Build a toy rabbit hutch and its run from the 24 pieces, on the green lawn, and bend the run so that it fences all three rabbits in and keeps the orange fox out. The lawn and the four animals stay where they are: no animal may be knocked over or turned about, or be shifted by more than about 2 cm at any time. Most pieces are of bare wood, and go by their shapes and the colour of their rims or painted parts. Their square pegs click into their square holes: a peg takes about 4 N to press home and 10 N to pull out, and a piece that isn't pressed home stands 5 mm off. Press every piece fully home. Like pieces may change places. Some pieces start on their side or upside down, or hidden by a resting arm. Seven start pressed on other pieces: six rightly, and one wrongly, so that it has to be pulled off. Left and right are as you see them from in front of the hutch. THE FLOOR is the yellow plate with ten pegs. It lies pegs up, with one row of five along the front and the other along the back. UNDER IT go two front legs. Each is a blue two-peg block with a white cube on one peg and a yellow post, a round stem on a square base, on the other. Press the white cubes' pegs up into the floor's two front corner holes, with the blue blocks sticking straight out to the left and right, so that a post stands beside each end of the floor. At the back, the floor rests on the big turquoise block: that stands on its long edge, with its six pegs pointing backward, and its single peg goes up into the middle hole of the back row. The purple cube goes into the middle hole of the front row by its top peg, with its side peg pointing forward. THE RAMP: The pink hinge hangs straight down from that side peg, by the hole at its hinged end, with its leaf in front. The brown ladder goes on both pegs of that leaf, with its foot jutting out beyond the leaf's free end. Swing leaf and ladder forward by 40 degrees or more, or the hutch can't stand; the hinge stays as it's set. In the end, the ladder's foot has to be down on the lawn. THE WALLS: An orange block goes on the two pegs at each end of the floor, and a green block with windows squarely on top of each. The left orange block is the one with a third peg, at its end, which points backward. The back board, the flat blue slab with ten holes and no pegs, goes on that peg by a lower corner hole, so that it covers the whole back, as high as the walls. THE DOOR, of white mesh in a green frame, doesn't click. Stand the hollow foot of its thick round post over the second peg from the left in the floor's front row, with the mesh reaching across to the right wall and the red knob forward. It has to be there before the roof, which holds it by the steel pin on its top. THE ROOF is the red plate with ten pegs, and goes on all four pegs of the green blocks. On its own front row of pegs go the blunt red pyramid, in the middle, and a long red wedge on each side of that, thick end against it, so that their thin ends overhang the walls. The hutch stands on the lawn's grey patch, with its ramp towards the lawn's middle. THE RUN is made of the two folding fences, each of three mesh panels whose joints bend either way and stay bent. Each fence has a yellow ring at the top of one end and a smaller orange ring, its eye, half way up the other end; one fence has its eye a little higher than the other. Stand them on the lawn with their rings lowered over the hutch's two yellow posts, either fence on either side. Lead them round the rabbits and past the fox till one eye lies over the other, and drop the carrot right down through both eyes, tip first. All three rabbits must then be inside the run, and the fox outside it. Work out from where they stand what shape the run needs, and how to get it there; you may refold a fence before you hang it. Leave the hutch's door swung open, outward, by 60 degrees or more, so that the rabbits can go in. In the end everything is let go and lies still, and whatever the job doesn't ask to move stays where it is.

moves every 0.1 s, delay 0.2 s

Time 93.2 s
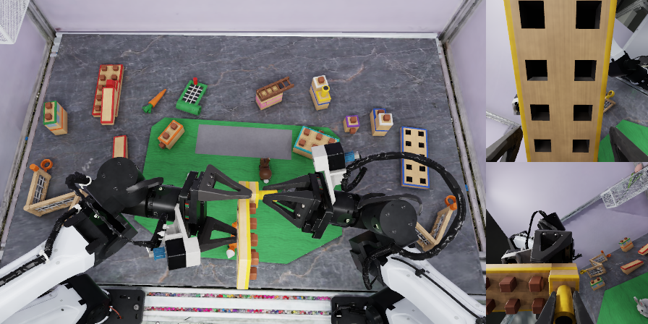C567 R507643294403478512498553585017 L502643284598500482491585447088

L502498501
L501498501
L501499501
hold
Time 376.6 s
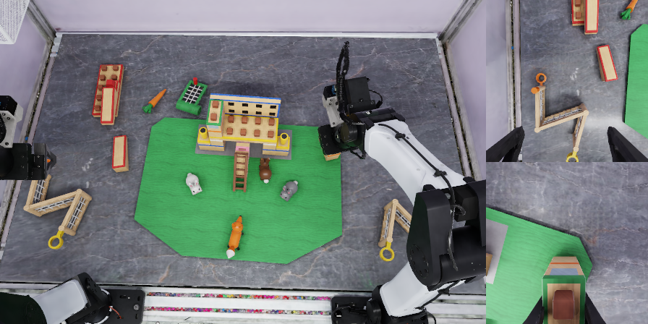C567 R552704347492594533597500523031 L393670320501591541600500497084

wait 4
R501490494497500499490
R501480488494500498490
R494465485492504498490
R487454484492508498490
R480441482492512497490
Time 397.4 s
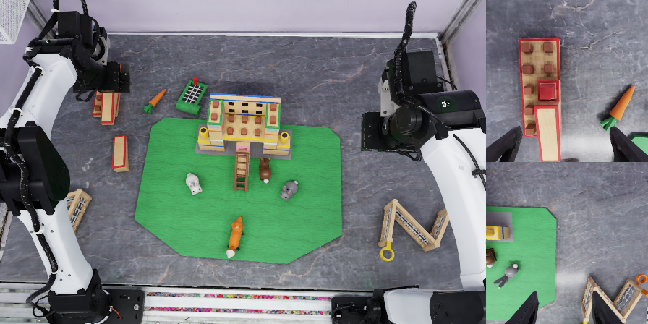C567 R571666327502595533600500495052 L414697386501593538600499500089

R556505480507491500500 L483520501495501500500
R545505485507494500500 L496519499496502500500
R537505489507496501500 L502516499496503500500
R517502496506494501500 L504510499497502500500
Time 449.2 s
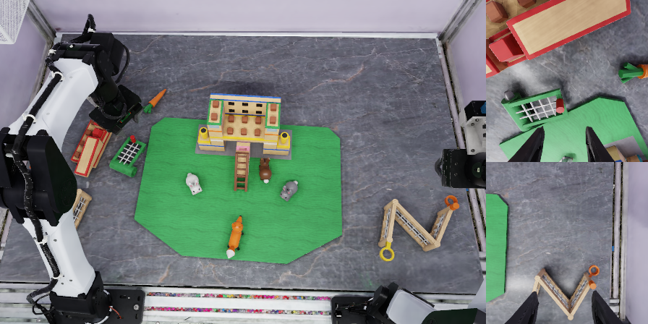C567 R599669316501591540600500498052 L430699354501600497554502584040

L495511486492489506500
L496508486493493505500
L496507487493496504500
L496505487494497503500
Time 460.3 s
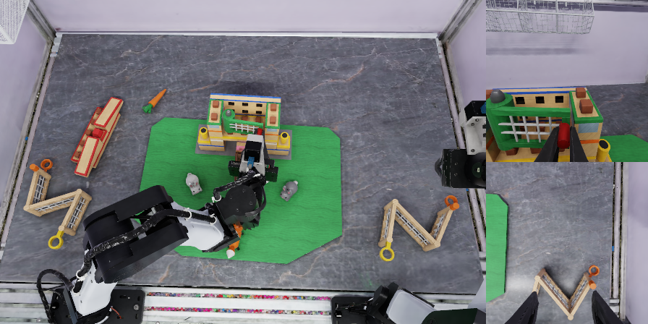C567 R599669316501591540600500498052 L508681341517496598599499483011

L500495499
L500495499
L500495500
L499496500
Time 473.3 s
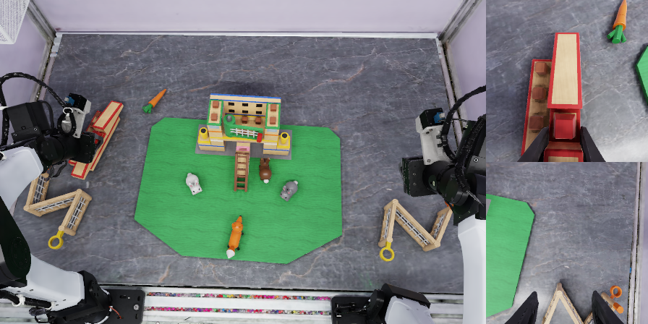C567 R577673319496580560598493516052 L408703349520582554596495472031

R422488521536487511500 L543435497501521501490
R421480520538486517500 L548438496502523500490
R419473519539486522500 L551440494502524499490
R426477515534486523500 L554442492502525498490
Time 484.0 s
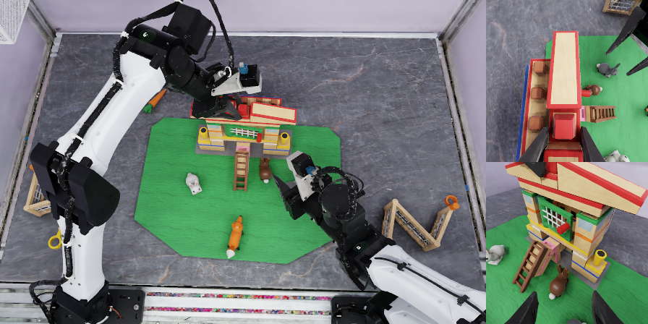C567 R520687322447536577582500557052 L497670347562578495492500400031

L500502501500499501513
L499504502
L498504502
L498505501
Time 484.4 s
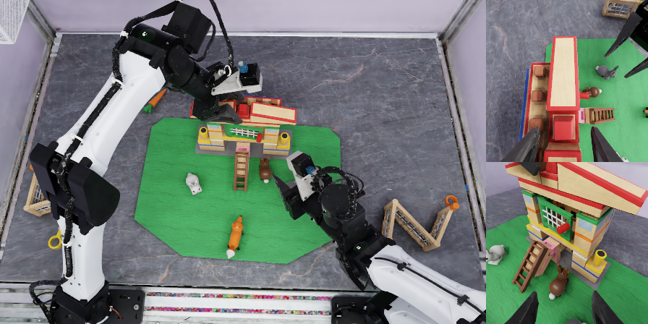C567 R520687322447536577582500557052 L498669347564577495491500400052

L491496495496499504500
L485487488493500505500
R504504495491501494500 L485476496497499503500
R508507489481502489500 L487473502501499501500
R509492494471511487500 L474482506502490502500
R508481499463519486500 L461491507501481503500
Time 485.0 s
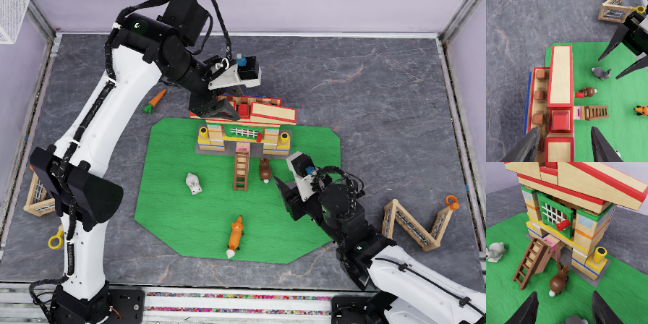C567 R521688321448542575583500557052 L497659346564577495491501400052

R506474507458530484500 L439502494497471507500
R509478511455538481500 L426494488499464508500
R504482517458540477500 L419490483501462508500
R501481519462539475500 L419493484501461508500
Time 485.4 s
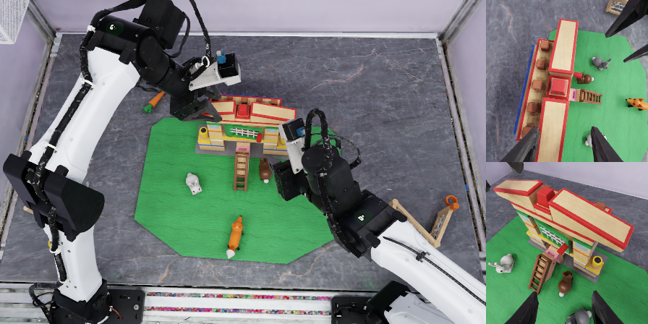C567 R515670328463565567591512539052 L480662342558582501513492401052

R486480530475533481500 L420502486500461508500
R474479538486528487500 L421509486499461508500
R480495531493521490500 L421510486499461507500
R488508523496517492500 L421508485500461507500
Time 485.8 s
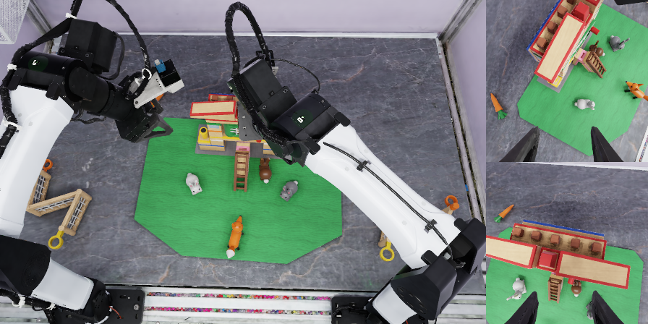C567 R503657345489582555599509506052 L455661335547586520550492414052

R506522506494512489500 L421508485500462507500
R511522499494508489500 L421509483500462507500
R512517496496505490500 L421511482499462506500
R510511497498503492500 L421512481499462506500
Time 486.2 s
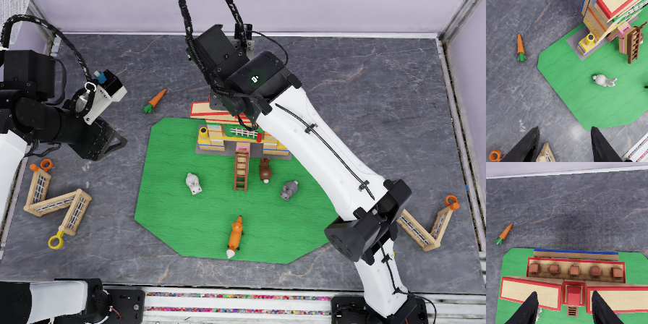C567 R497659352497585553600507495052 L430664329532589533580493441052

R507508499499503494500 L425511482499464506500
R506508499499502494500 L430511482499467506500
R506508499499502494500 L440509485500472506500
R506508499499502494500 L448508487500476506500
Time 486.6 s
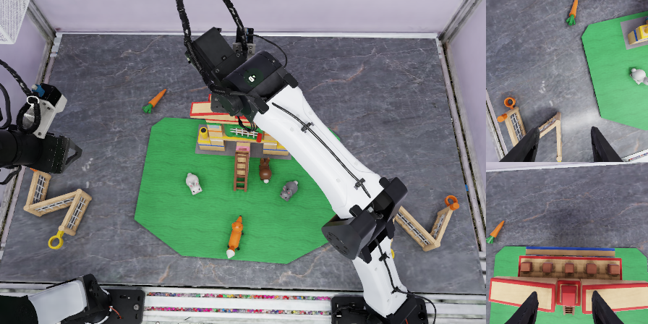C567 R498660351499585552600505493052 L406668323515591539597494476052

R505507499499502495500 L467504493501484506500
R503505500499501496500 L481501497501491505500
L490499499501496504500
R501498500 L492499499502497504500
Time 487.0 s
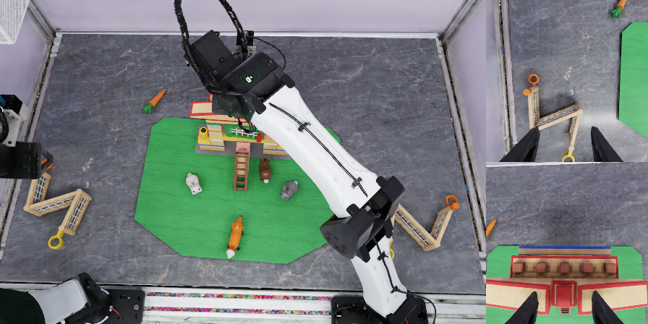C567 R500662350504586551600500492052 L395670321506592539600496495052

R500497500 L493499499501497504500
R500497500 L493499499501497504500
R500498500 L494499499501498503500
L495500499
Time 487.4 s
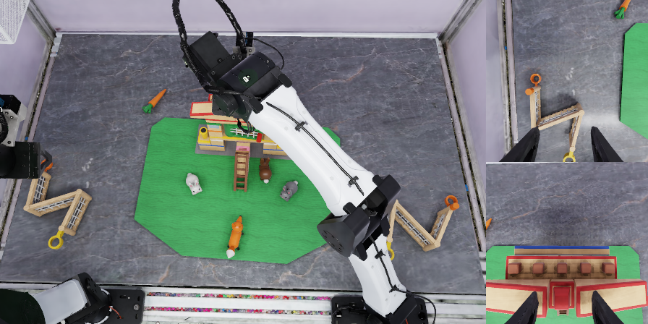C567 R500662351505586551600499492052 L395670321504592540600497496052

L497500499
hold
hold
hold
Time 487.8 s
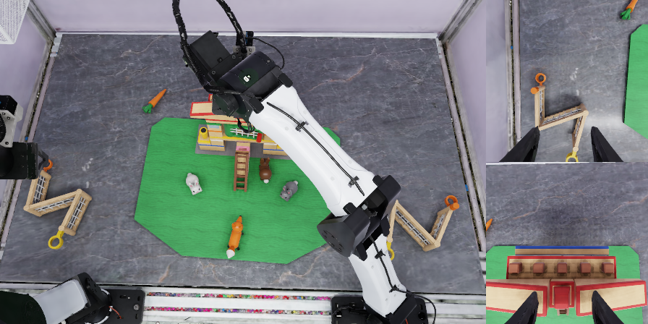C567 R500662351505586551600499492052 L393670320502591541600499498052

hold
R499501500
R498501499
R497501499
R497500499
R497502499
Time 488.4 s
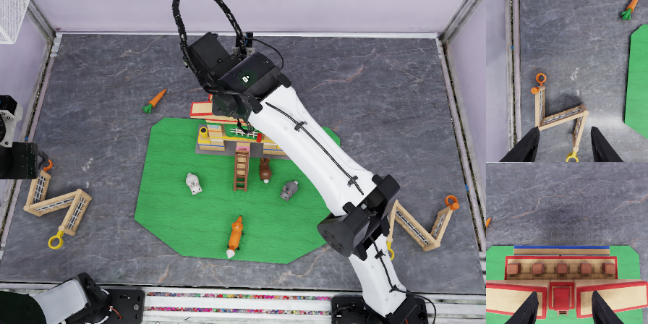C567 R500663351505586550600499492052 L393670320502591541600499498052

R498505499
R499513496498500500500
R500523492493500498500
R501536486488499495500
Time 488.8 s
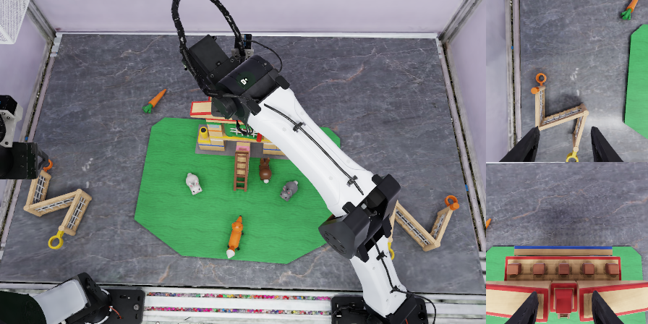C567 R499664351505585552600500491052 L393670320502591541600499498052

R502549480482498492500
R504561474477497490500
R506572469472497487500
R508583463467496485500
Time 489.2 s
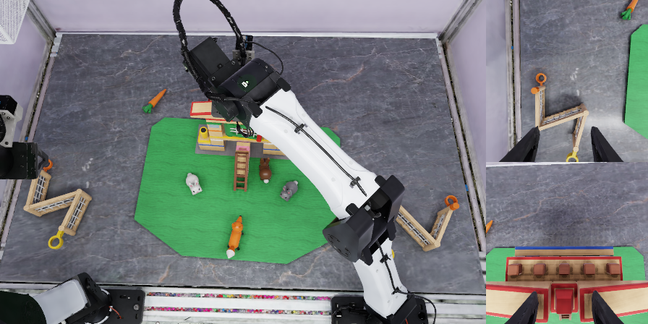C567 R499664351504585552600501491052 L393670320502591541600499498052

R511594457463496483500
R514604452458496481500
R516612447454496479500
R516610447455496479500
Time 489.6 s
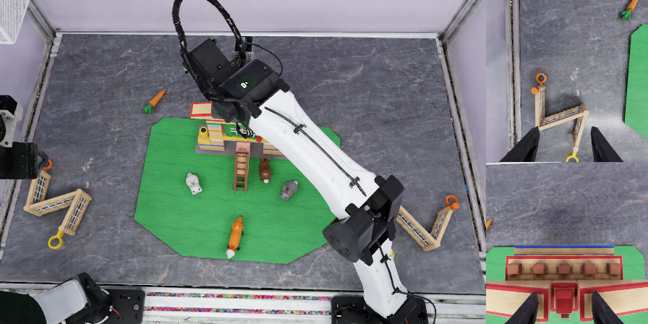C567 R499665351505585552600500491052 L393670320502591541600499498052

R516605446455496480500
R512587457464496484500
R508570469473497487500
R505555477479497490500
R502544485485498492500
R501529489489498495500
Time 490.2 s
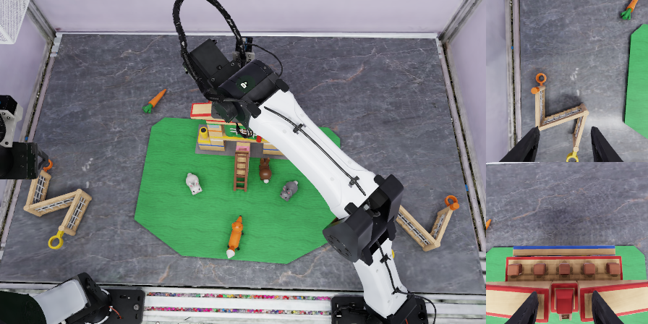C567 R499665351505585552600500490052 L393670320502591541600499497052

R501514494494499497500
R500502496497499499500
R499491499500499501500
R499485498501499502500
R499479499502499503500
R499485499
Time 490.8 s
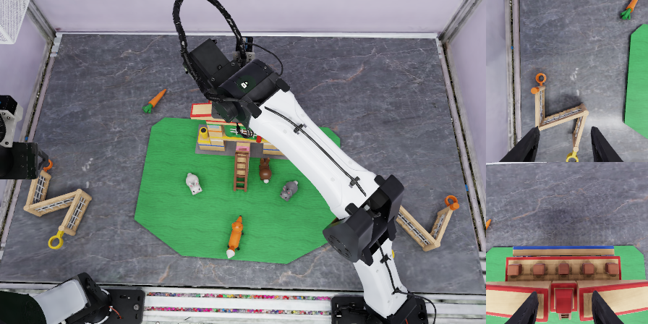C567 R499664351504585552600501490052 L393670320502591541600499497052

R500491498
R500498497
R501500497
R500500498
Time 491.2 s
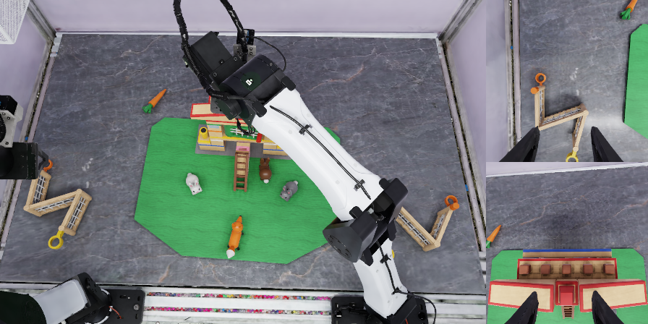C567 R499660351502584555599504490052 L393670320502591541600499497052

R500500498
hold
hold
hold
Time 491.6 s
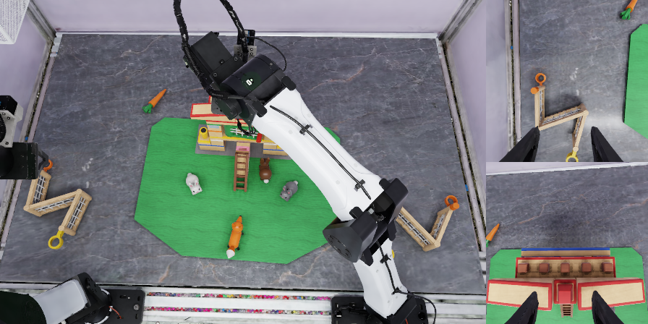C567 R499660351503584554599503490052 L393670320502591541600499497052

R498502500
R498503500
R498503500
R499503500
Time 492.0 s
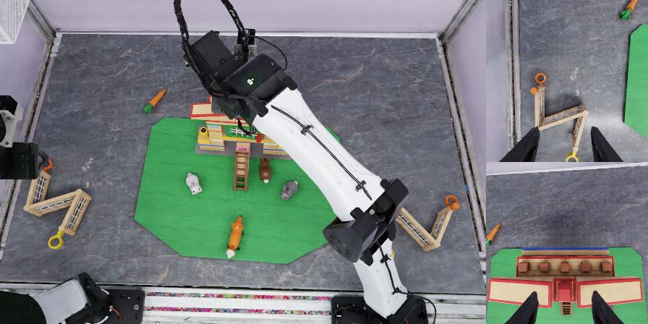C567 R499659350502584554600503491052 L393670320502591541600499497052

R499503501
hold
hold
hold
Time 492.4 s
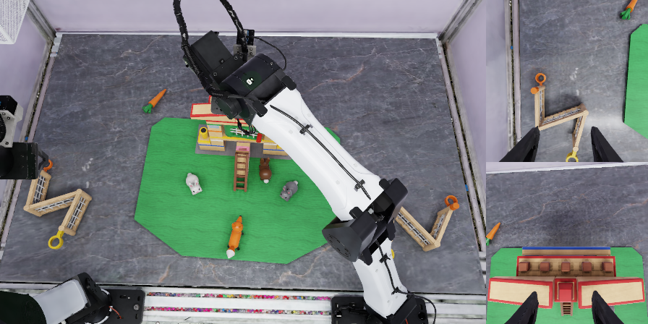C567 R499660350502585553600503491052 L393670320502591541600499497052

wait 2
R500490492501501499492
R500481483503502499492
R490487476511504504481
R483498474518506509485
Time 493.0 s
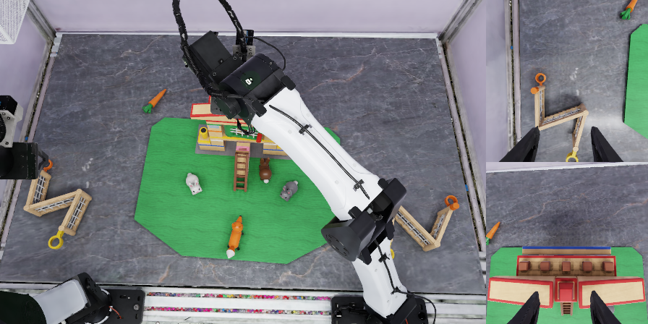C567 R498659350502584553600503492047 L393670320502591541600499497052

R488520465518506509479
R489526467518505511486
R496538472515505509485
R501547477511505506492
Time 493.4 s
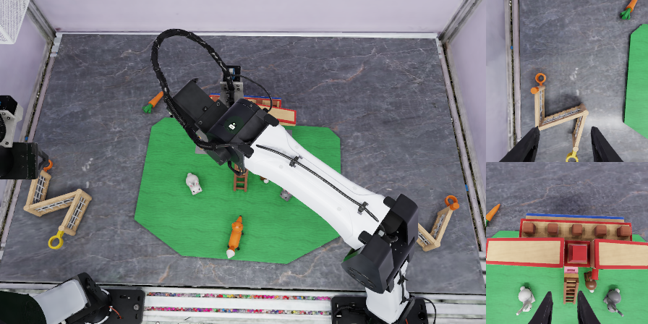C567 R494671333503581558600501495018 L393670320502591541600499497052

R504543486509505504495
R505536493508505503500
R504521502508505505500
R503516506507505504500
